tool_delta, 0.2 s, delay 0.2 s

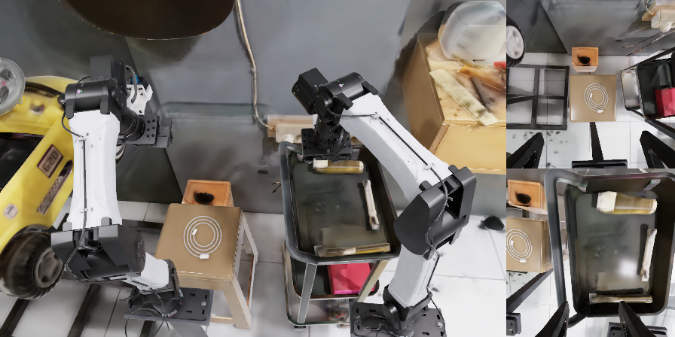R 120 652 529, -1 97 23, 100 1 1, 50. L -273 586 551, 6 89 45, 100 -2 -9, 95. Camera 887, -5 79 61, 100 6 0

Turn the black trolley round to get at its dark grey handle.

R500440537503484499500
